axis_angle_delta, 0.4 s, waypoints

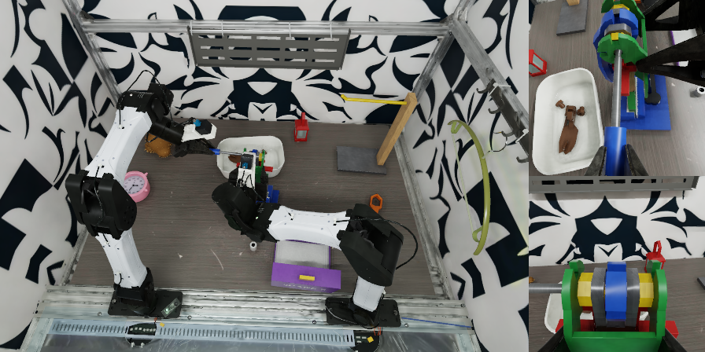R 325 15 239, 98 -10 -18, -10 -100 -1, 59. L 366 136 269, 5 -76 -65, -97 12 -20, 15. Camera -169 -36 925, 56 2 -82, 4 -100 0

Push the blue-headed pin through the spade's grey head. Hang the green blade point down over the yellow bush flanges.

right position: 0.0 0.0 -0.1; rotation: -0.86 0.12 -0.50 0.1; gripper: 1.9
left position: 0.0 -2.2 0.0; rotation: -0.10 -0.37 0.92 0.5; gripper: 0.0
